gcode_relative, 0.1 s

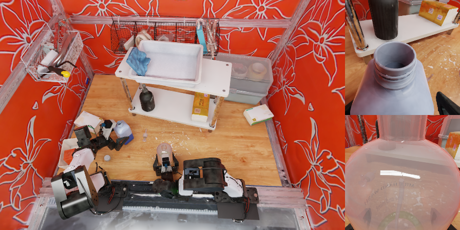R 159 35 52, 98 17 -6, 17 -99 1, 74. L 254 263 99, 67 -65 -36, -67 -74 7, 93. Camera -173 -21 932, 55 3 -84, 5 -100 0

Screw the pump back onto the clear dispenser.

T1 G91 G1 X0.0 Y0.0 Z0.0 A0.0 B0.0 C0.0 S32.7
T2 G91 G1 X-6.4 Y6.2 Z7.5 A1.6 B1.2 C-0.1 S93.8
